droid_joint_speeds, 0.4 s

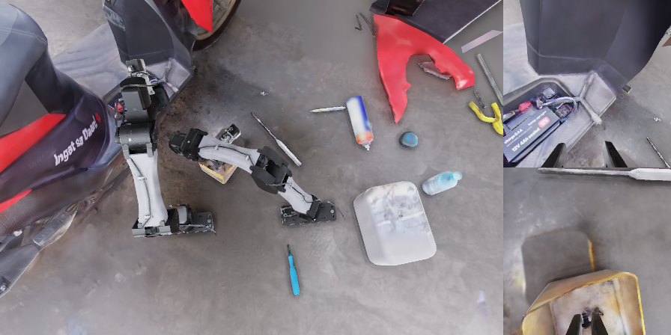R joints 62 122 109 -89 28 117, 236 60 124, 32 -38 -87, -78 -63 -1, 10. L joints 0 77 111 -68 0 -8, 336 236 426, 82 1 -57, 9 -99 12, 32. Camera -164 -5 1298, 27 -2 -96, -8 -100 0

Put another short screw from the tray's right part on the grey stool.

[0.00, 0.02, 0.00, 0.00, 0.00, 0.00, 0.93, 0.00, 0.00, 0.00, 0.00, 0.00, 0.00, 0.65]
